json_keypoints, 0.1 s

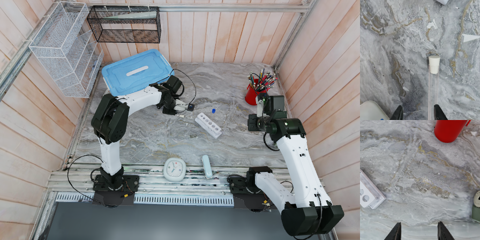R 226 -296 187, 58 0 -81, -1 -100 0, 39. L 368 50 66, 31 -22 -93, -92 18 -35, 32. Camera -193 0 880, 52 3 -86, 2 -100 -1
{"right": {"points": [155.9, -296.0, 284.4, 226.1, -267.0, 186.9, 225.7, -325.9, 186.9]}, "left": {"points": [330.8, 76.1, 176.8, 344.1, 54.7, 56.6, 391.9, 45.4, 74.9]}}

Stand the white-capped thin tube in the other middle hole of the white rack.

{"right": {"points": [155.9, -296.0, 284.3, 226.1, -267.0, 186.8, 225.7, -326.0, 186.9]}, "left": {"points": [329.7, 77.3, 177.3, 341.9, 55.9, 56.9, 390.9, 46.9, 75.1]}}
